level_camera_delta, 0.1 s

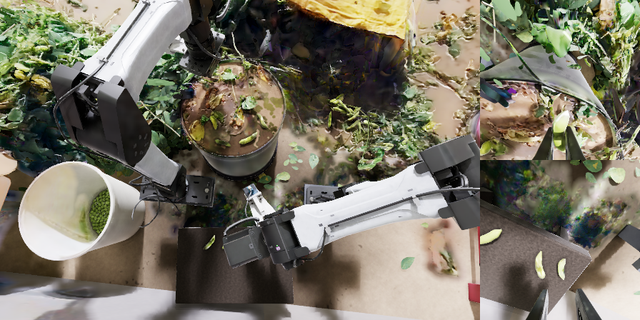R 40 674 -22, -1 100 0, 88 1 47, 28. L -108 573 362, 1 100 2, 42 -2 91, 13. Camera 927, -5 97 23, 100 6 0

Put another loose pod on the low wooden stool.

R523474531500497499501 L499488444497516501498
